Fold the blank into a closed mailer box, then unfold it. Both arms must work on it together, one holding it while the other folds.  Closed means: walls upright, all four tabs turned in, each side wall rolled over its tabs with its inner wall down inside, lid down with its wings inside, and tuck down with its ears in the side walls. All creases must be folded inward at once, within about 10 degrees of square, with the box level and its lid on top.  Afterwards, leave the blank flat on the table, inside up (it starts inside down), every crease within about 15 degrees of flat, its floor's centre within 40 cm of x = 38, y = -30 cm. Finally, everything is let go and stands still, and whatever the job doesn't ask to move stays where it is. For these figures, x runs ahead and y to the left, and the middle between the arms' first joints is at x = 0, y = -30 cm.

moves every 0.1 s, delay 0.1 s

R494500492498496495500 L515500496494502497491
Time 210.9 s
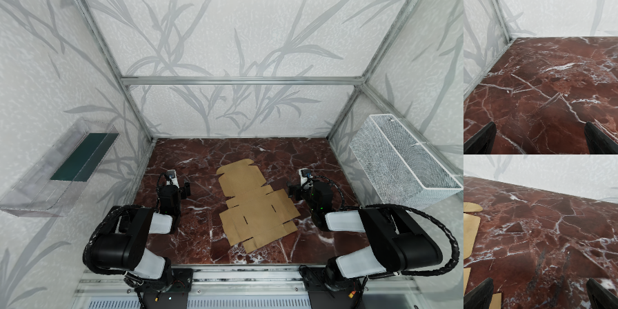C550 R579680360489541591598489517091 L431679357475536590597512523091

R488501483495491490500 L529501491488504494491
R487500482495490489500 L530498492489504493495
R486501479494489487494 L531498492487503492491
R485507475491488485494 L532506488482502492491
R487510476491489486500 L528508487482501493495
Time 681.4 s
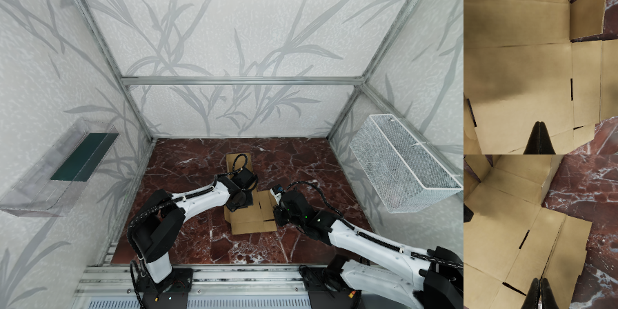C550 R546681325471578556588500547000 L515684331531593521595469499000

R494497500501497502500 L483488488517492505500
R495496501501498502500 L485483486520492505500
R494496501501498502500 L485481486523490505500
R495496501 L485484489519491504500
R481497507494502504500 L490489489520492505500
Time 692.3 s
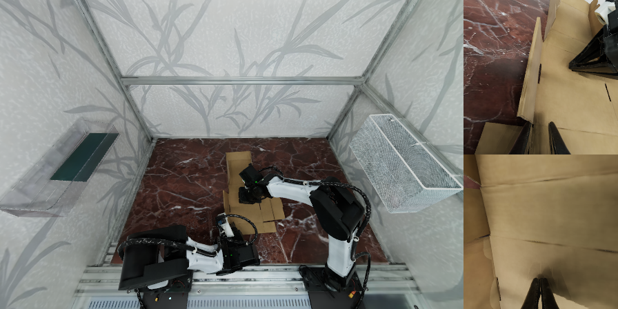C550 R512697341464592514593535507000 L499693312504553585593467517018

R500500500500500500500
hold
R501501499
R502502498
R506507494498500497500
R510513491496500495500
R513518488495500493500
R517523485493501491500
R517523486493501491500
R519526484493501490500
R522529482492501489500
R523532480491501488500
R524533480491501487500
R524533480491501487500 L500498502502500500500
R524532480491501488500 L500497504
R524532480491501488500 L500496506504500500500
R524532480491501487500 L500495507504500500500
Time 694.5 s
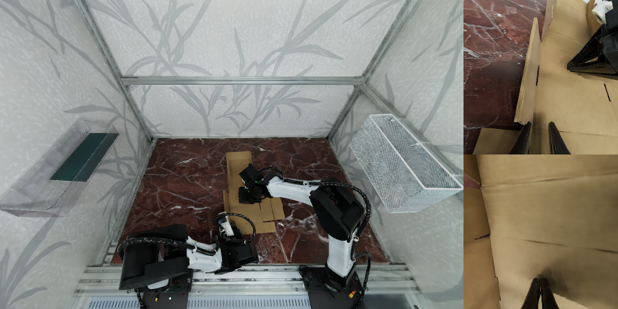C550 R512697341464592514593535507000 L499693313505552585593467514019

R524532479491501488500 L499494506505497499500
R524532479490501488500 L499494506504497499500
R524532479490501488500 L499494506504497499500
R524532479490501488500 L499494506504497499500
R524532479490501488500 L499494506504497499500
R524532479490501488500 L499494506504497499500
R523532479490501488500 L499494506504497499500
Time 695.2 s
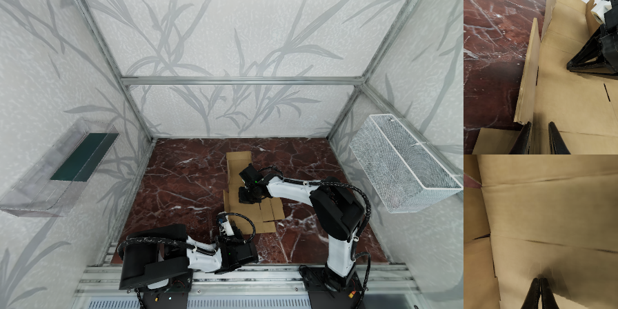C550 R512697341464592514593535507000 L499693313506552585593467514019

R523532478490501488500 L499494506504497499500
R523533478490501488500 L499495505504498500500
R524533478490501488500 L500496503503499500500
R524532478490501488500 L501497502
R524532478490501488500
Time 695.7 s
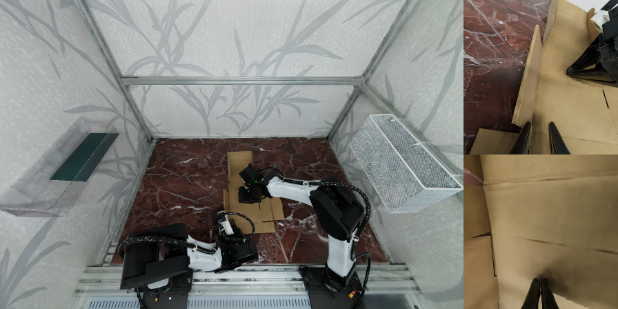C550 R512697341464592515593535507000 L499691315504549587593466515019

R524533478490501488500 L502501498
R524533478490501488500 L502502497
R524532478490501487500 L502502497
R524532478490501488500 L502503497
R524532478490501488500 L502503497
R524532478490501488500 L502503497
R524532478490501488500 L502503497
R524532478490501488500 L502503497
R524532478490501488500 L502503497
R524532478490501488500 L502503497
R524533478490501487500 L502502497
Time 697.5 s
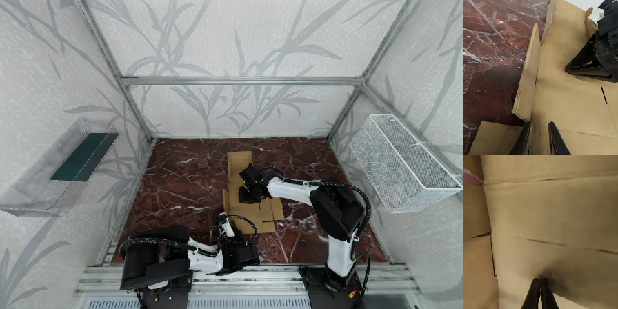C550 R512697341464592515593535507000 L500691312504549587593467514019

R527539473489501487500 L499506491496499499500
R527539473489501487500 L498510495496499500500
R527539473489501487500 L500512495496499500500
R527539473489501487500 L501512495496500500500
R527539473489501487500 L502508498497500498500
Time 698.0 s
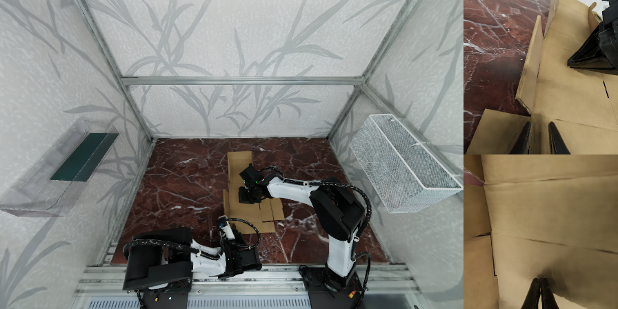C550 R512697341463592515593536507000 L500693310503551586593467516019

R527539473489501487500 L503504500497500498500
R527539473489501487500 L503503502498500497500
R527539473489501487500 L502503503498501498500
R527539473489501487500 L501504502
R527539473489501487500 L500504500
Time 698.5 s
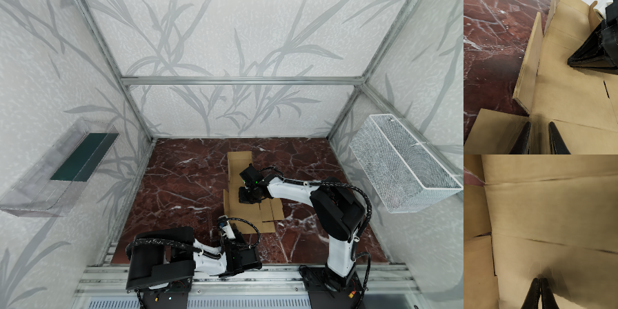C550 R512697341463592516593536507000 L500694311503551586593466517019

R527539473489501487500 L499505498497501500500
R527539473489501486500 L498505498497501501500
R527539473489501486500 L497505498497501501500
R527539473489501486500 L497505498
R527539473488501486500 L497505498
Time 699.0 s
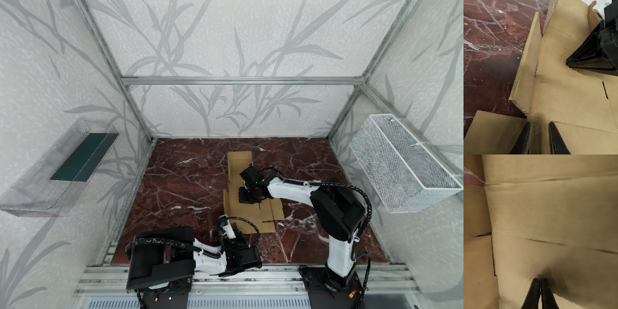C550 R512697341463592516593536507000 L501694311504551586592466516019

R527539473489501486500 L497505498
R527539473489501486500 L497505498
R527539473488501486500 L497505498
R527539473488501486500 L498504498
R527539473489501486500 L499502499
R527539473489501486500
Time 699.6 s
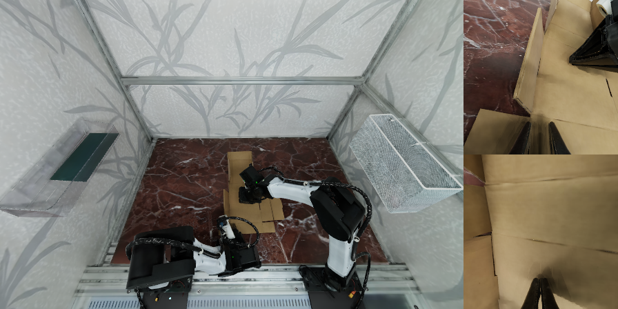C550 R512697341463592516593536507000 L500695311504553585593467516019

R527539473489501486500
R527539473488501486500
R527539473489501486500 L499499502
R527539473489501486500 L498499504
R527539473489501486500 L498499505
R527539473489501486500 L499498505
R527539473489501486500 L500498505
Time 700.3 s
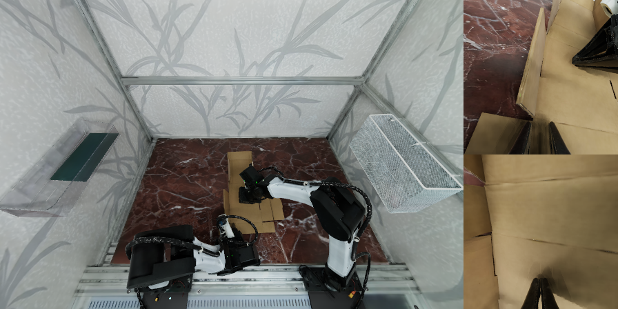C550 R512697341463592516593536507000 L499695312503553585593467517019

R527539473488501486500 L499498506
R527539473489501486500 L500498504
R527539473489501486500 L500498502
R527539473488501486500 L501498500
R527539473489501486500 L501498499
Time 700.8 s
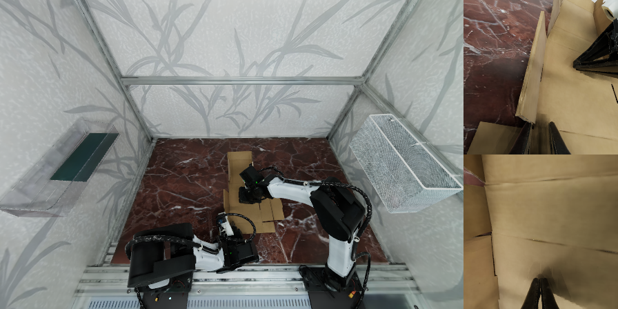C550 R512697341463592516593536507000 L499695314503553585593468517019

R527539473489501486500 L501498499
R527539473488501486500 L501498499
R527539473489501486500 L501498499
R527539473489501486500 L501498499
R527539473489501486500 L501498500
R527539473489501486500 L501498500
R527539473489501486500 L501498500
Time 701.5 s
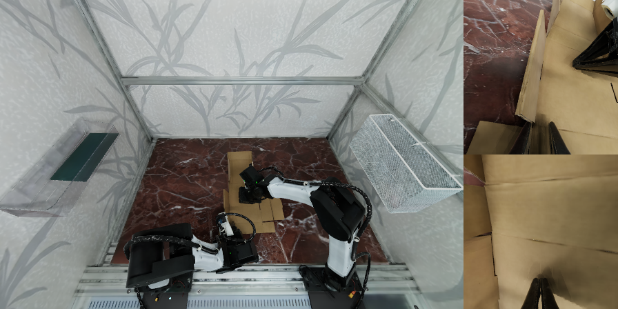C550 R512697341463592516593536507000 L499695313504554584593467517019

R527539473489501486500 L501498501
R527539473489501486500 L500498501
R527539473489501486500 L500498501
R527539473489501486500 L500498501
R527539473489501486500 L500498500
R527539473489501486500 L500498500
R527539473489501486500 L500498501
R527539473489501486500
R527539473489501486500
R527539473489501486500
R527539473488501486500
R527539473489500486500
R527539473489501486500
R527539473489501486500
R527539473489501486500
R527539473488501486500 L500499502
R527539473489501486500 L500498503
R527539473489500486500 L500498505
R527539473489501486500 L502497505
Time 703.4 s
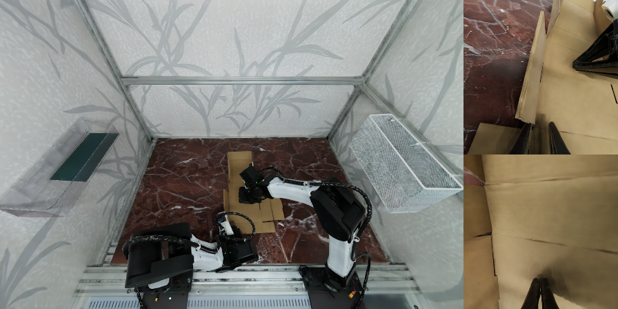C550 R512697341463592516593536507000 L499695314504554584593467517019

R527539473489501486500 L502497506
R527539473488501486500 L502496508
R527539473488500486500 L502496507
R527539472488500486500 L503497506501499497500
R527539471488500486500 L503497505502499497500
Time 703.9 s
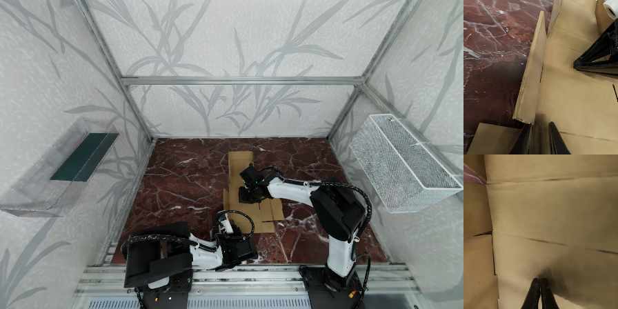C550 R512697342463591516593536507000 L498695315503555584594469516019

R527539471488500486500 L503497505502499497500
R527539471488500486500 L503497505502499497500
R527539472488500486500 L503496505502498497500
R527539471488500486500 L503497504501498497500
R527539471488500486500 L503497504501498497500
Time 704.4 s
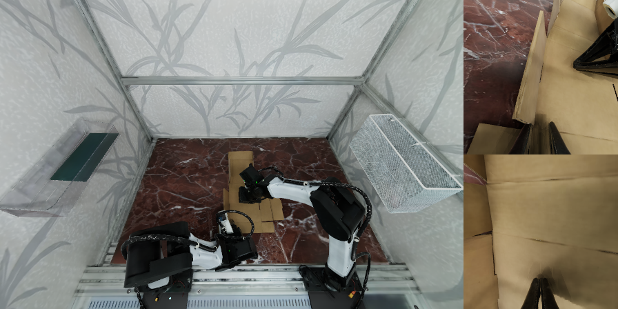C550 R512697342463591517593536507000 L498695315504555584594469516019

R527539471488500486500 L503497504502498497500
R527539471488500486500 L503497504501498497500
R527539471488500486500 L503496504502498497500
R527539471488500486500 L503496504502498497500
R527539471488500486500 L503496505502498497500
R527539471488500486500 L503497504501498497500
R527539471488500486500 L503496504502498497500
R527539471488500486500 L503496504502498497500
R527539471488500486500 L503496504502498497500
R527539471488500486500 L503497504501498497500
R527539471488500486500 L503497504501498497500
R527539471488500486500 L503497504501498497500
R527539471488500486500 L503497504502498497500
R527539471488500486500 L503496504502498497500
R527539471488500486500 L504496504502499497500
R527539471488500486500 L504497504501499497500
R527539471488500486500 L504497504501499497500
R527539471488500486500 L504497504501499497500
R527539471487500486500 L504497503501499497500
R527539470487500486500 L504497503501499497500
R527539470487500486500 L504497503501499497500
R527539470487500486500 L507496503501499497500
R527539470487500486500 L510495503501499497500
R527539470487500486500 L513494504501499497500
R527539470487500486500 L515493504502499497500
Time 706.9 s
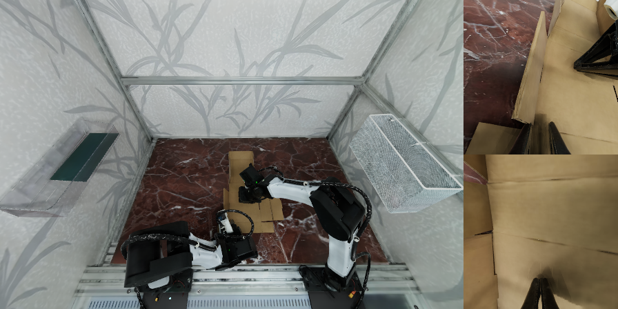C550 R512697342463591517593536507000 L499695315504555584594469516019

R528539470487500486500 L511495503
R528539470487500486500 L509496502
R528539469487500486500 L510496502
R528539469487500486500 L511495503
R528539469487500486500 L512494503
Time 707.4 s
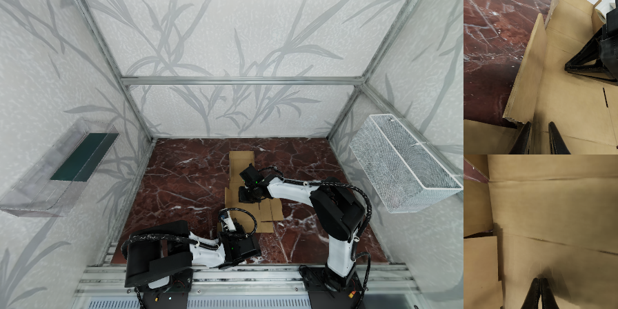C550 R512697342463591518593536507000 L502693316504554584593467517019

R528539469487500486500 L509496502
R528539469487500486500 L505499501
R528539469487500486500 L500503499
R528539469487500486500 L500503499
R528539469487500486500 L500503499
R528539469487500486500 L500503499
R528539469487500486500 L500503499
R528539469487500486500 L500503499
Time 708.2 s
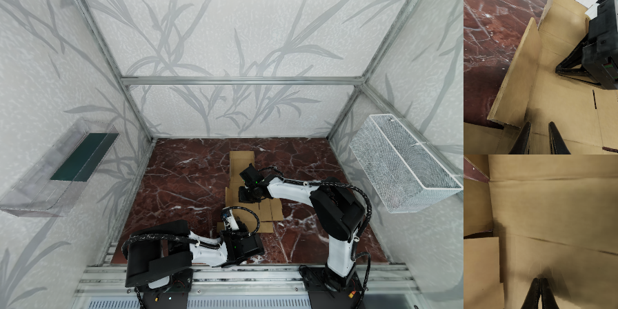C550 R512697342463591518593536507000 L504691317505553584592464517019

R528539469487500486500 L500503499
R528539469487500486500 L501502499
R528539469487500486500 L501502499
R528539469487500486500 L501502499
R528539469487500486500 L501502499
R528539469487500486500 L501502499
R528539469487500486500 L500502498
R528539469487500486500
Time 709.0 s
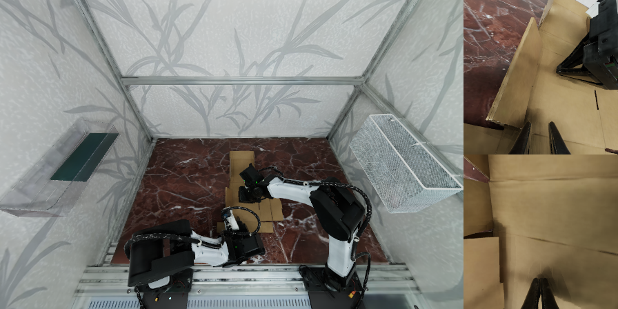C550 R512697342463591518593536507000 L504691317504553585592466517019

R528539469487500486500
R528539469487500486500
R528539469487500486500
R528539469487500486500 L498503490501506505495
R528539469487500486500 L495505480502511509495
R528539469487500486500 L489508481502511510491
R528539469487500486500 L484508489502507509494
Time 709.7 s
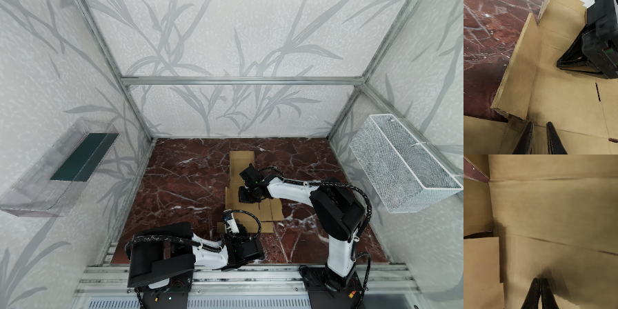C550 R512697342463591518593536507000 L504692315505553585594469514015

R528539469487500486500 L485504498502503506489
R528539469487500486500 L486502500502502505492
R528539469487500486500 L489501503502502504500
R528539469487500486500 L492500506
R528539469487500486500 L496499509
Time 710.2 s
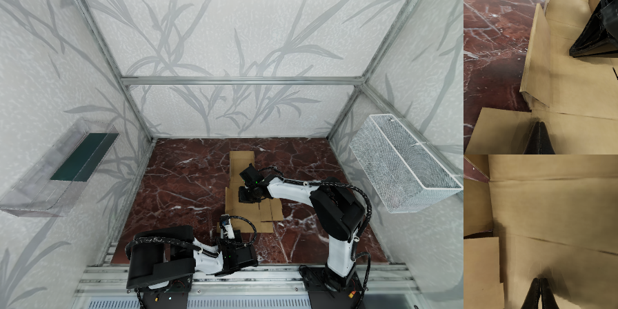C550 R512697342463591518593536507000 L498696312505553585598480507000

R528539469487500486500 L497499510
R528539469487500486500 L498499511
R528539469487500486500 L498500511
R528539469487500486500 L499501511501502500500
R528539469487500486500 L500503510
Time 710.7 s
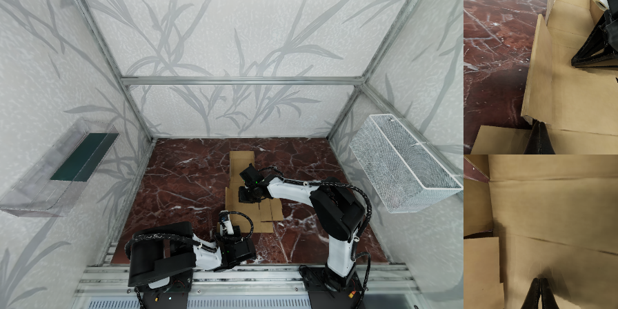C550 R512697342463591518593536507000 L497695316504550586598480508000

R528539469487500486500 L503503509501505502500
R528539469487500486500 L507501508502507504500
R528539469487500486500 L510499507502509505500
R528539469487500486500 L511498507502509505500
R528539469487500486500 L508498505502507503500
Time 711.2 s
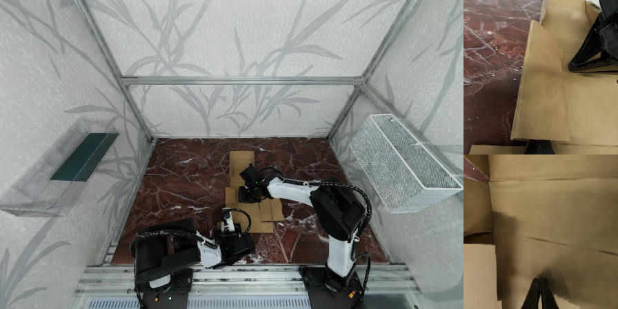C550 R512697342463591518593536507000 L499695319505548588599485503000

R528539469487500486500 L504493504502505506500
R528539469487500486500 L501487503502504509500
R528539469487500486500 L500488503502503507500
R528539469487500486500 L501487503502502504500
R528539469487500486500 L501490503
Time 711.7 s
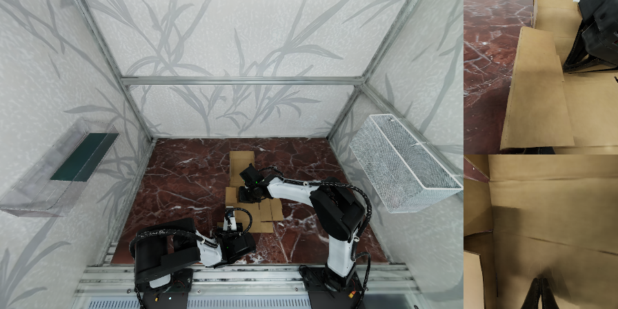C550 R512697342463591518593536507000 L499694320505547588600494497000

R528539469487500486500 L501491503
R528539469487500486500 L502492503
R528539469487500486500 L502492503
R528539469487500486500 L502492503
R528539469487500486500 L502492503
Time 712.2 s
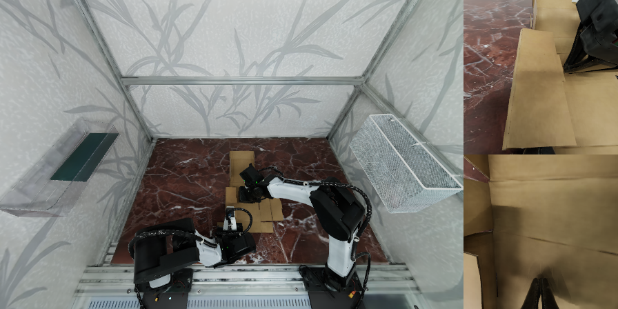C550 R512697342463591518593536507000 L499694320505547588600497497000

R528539469487500486500 L502492503
R528539469487500486500 L502492503
R528539469487500486500 L502493502
R528539469487500486500 L502495502
R528539469487500486500 L501497501
R528539469487500486500 L501498501
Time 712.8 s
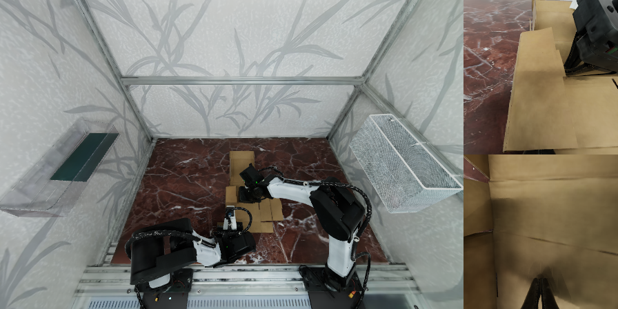C550 R512697342463591518593536507000 L499692321505546589600496496000

R528539469487500486500 L501498501
R528539469487500486500 L501498501
R528539469487500486500 L501498501
R528539469487500486500 L501498501
R528539469487500486500 L501498501
R528539469487500486500
R528539469487500486500
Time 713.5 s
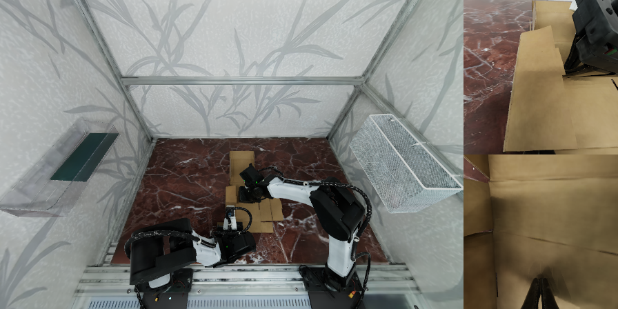C550 R512697342463591518593536507000 L499692321505546589600496496000

R528539469487500486500
R528539469487500486500
R528539469487500486500
R528539469487500486500
R528539469487500486500
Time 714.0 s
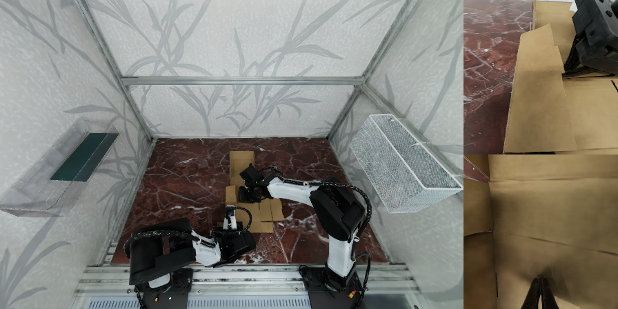C550 R512697342463591518593536507000 L499692321505546589600495496000

R528539469487500486500
R528539469487500486500
R528539469487500486500
R528539469487500486500
R528539469487500486500 L489502499499495505500
R528539469487500486500 L478504499498489509500
R528539469487500486500 L473505500497486509500
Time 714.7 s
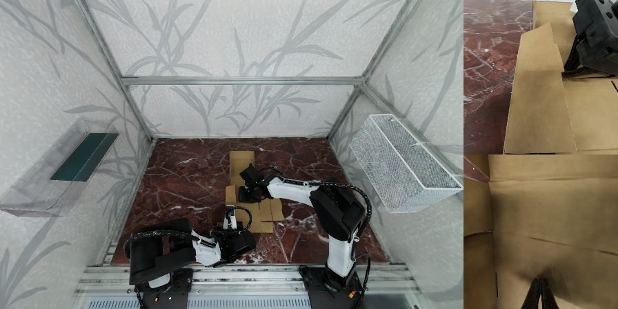C550 R512697342463591518593536507000 L499691321505546589600495497000

R528539469487500486500 L469506500497485507500
R528539469487500486500 L465508500497485506500
R528539469487500486500 L465508499497485505500
R528539469487500486500 L467505499497486504500
R528539469487500486500 L466504498497488505500
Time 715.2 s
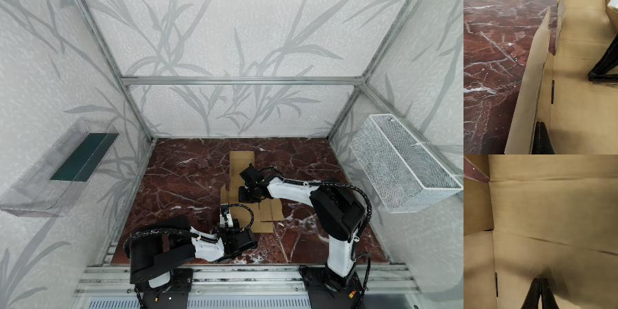C550 R511697342463591518593536507000 L492693322490550586599498513000

R528539469487500486500 L465503497496490505500
R528539469486500486500 L466502497496492505500
R528539469487500486500 L467506495496493505500
R528539469487500486500 L469512493495495505500
R528539469487500486500 L471515492495496505500
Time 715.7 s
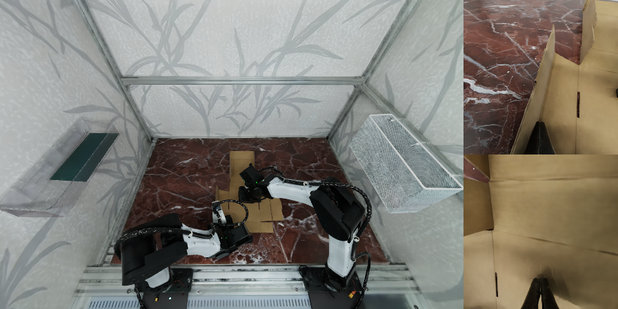C550 R511697342463591518593536507000 L484692323481552583597497525000

R528539469487500486500 L471516493495496505500
R528539469487500486500 L479516493495497504500
R528539469487500486500 L487516494496499503500
R528539469487500486500 L492518491494499501500
R528539469487500486500 L491521489492498501500
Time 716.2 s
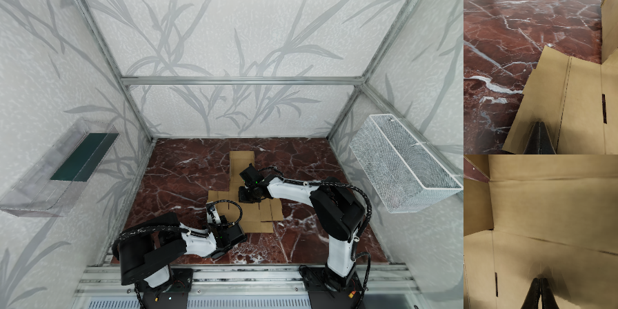C550 R511697342463591518593536507000 L478694323477553582596498529000

R528539469487500486500 L491520489492498502500
R528539469487500486500 L490517490493499503500
R528539469487500486500 L494497493494504505500
R528539469487500486500 L498479496495509506500
R528539469487500486500 L499472499493514505500
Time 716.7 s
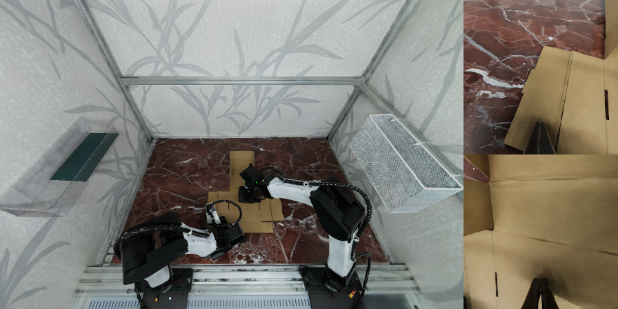C550 R511697342463591518593536507000 L478695322478556580596496528000

R528539469487500486500 L499475501491518506500
R528539469487500486500 L497486501488520509500
R528539469487500486500 L498493499486523511500
R528539469487500486500 L500502495487518510500
R528539469487500486500 L500509492489513509500
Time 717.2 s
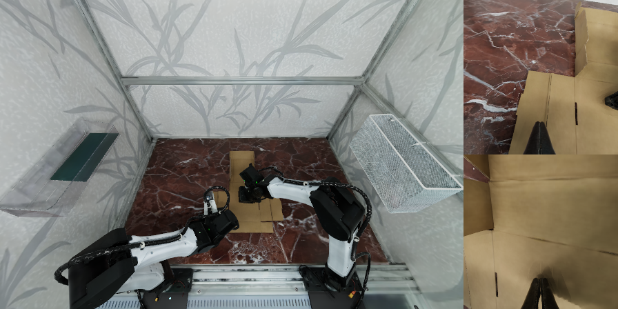C550 R511697342463591518593536507000 L479681327492558581599493514000

R528539469487500486500 L501515490491509508500
R528539469487500486500 L500514491493506506500
R528539469487500486500 L499512493495504505500
R528539469487500486500 L498511493495503504500
R528539469487500486500 L498511494495502504500
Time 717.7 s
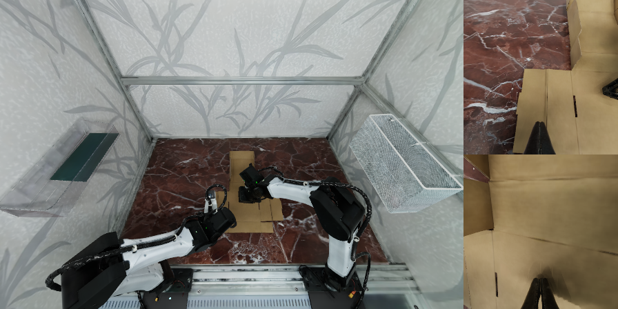C550 R511697342463591518593536507000 L480680326497562579600498505000

R528539469487500486500 L498511494495502504500
R528539469487500486500 L498510494496502504500
R528539469487500486500 L498510494496502503500
R528539469487500486500 L498510494496501503500
R528539469487500486500 L498510494496501503500
R528539469487500486500 L498510494496501503500
R528539469487500486500 L498510494496501503500
R528539469487500486500 L498510494496501503500
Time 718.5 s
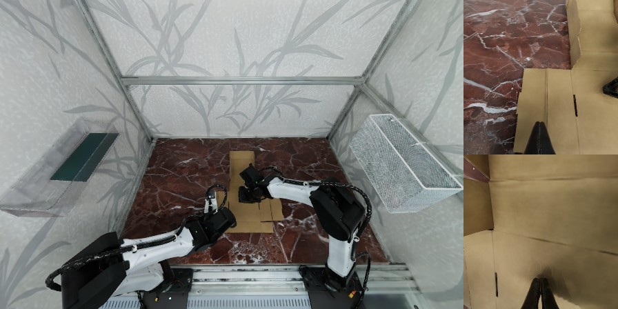C550 R511697342463591518593536507000 L480680326497562578600499504000

R528539469487500486500 L498509495496501503500
R528539469487500486500 L498508496497501502500
R528539469487500486500 L499505497
R528539469487500486500 L500503498
R528539469487500486500 L499503498
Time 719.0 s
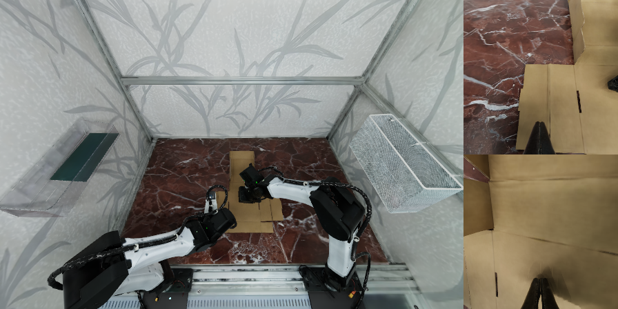C550 R511697342463591518593536507000 L479682325496564577600502503000

R528539469487500486500 L499503498
R528539469487500486500 L499503498
R528539469487500486500 L499503498
R528539469486500486500 L499503498
R528539469487500486500 L499503498
R522527476489500489500 L501500505496505499500
R515515483492500492500 L502497513492510497500
R515514483493500493500 L503496513493510497500
R509502490496500496500 L510489516493514495500
R502490497499500499500 L517485519493518493500
R502489497 L516484518495515493500
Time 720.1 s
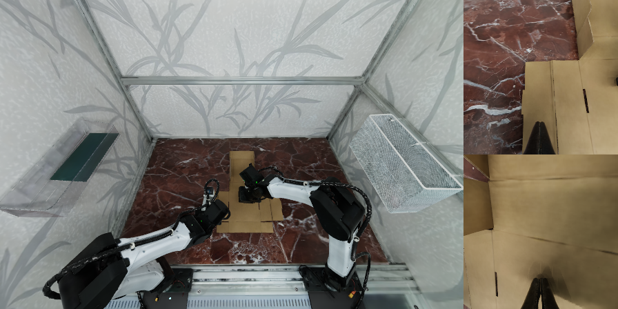C550 R512697342463591517593536507000 L477684328502572569600501496000

R501476498 L516484518495517493500
R500462500 L517485517493520493500
R498450501 L516484522491521492500
R498443501502500502500 L516484524490522492500
R512456509502503503500 L522490521487516491500
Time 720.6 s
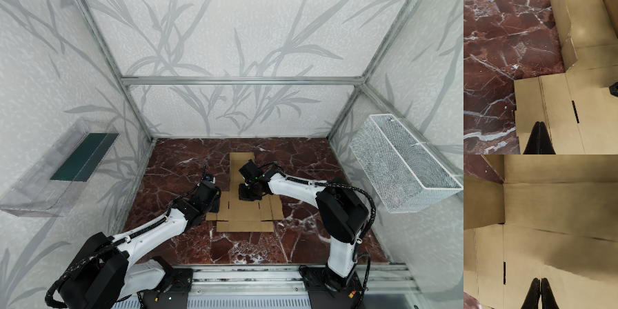C550 R512689342465592515594534507000 L479679337518578560598491482000

R526472515502505503500 L526493519485509490500
R527487512501505502500 L523496511488505492500
R529491516501505503500 L520496512488500491500
R528490516502504504500 L518497514486495490500
R520489511502502504500 L515496515489495491500
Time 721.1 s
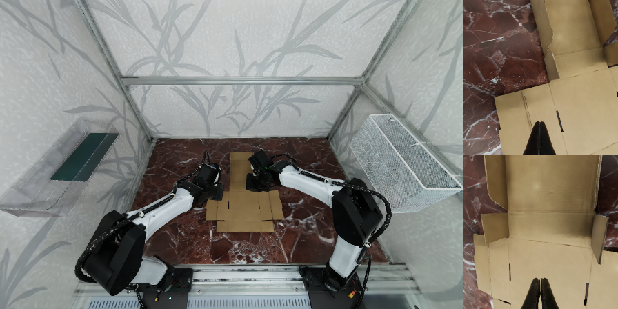C550 R519681349465591521593536500000 L485678344529584547595481476000

R514490515503501504500 L517495517487493490500
R505493517504499503500 L517495517485492490500
R501495521505498503500 L521495523483490489500
R499496524505498503500 L521496522482490489500
R499499521504499503500 L515498512485493491500
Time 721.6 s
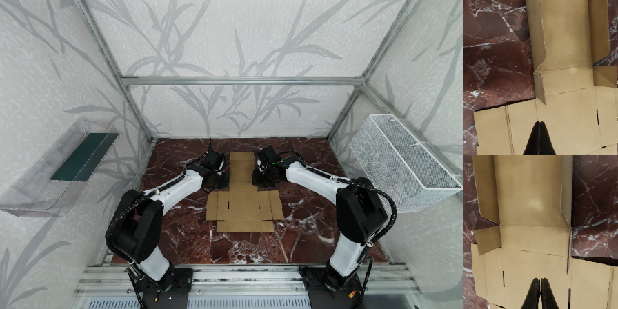C550 R526680355464590524593537498000 L492677354534588534594468491000

R498501513502498502500 L514500507490495494500
R495500506502498502500 L513502504494497496500
R494498505502498502500 L515503506496499497500
R495498504502498502500 L512501506498499497500
R495498504502498502500 L513500505
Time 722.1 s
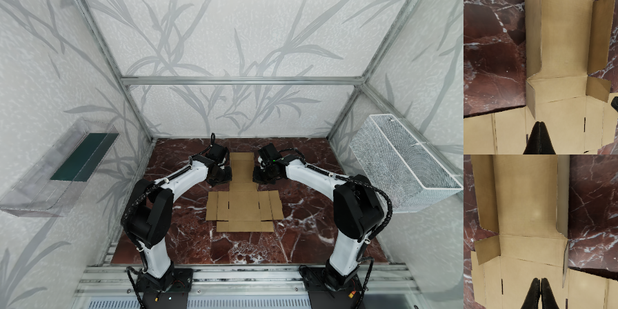C550 R527680358464590525593538498000 L495678358535589527593463500000

R495498504502498502500 L514498505
R495498504501499502500 L515498507
R495498504501499503500 L515499508
R495498504501499503500 L514500508
R495499504 L513499507
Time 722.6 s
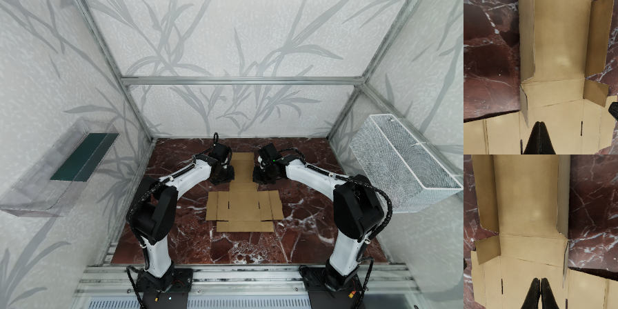C550 R527680358464590525593538498000 L498679359536589526593462501000

R495499504 L511498506
R495499504 L509497505
R495499504 L507496504
R495499504 L507497504
R496499504 L507497503
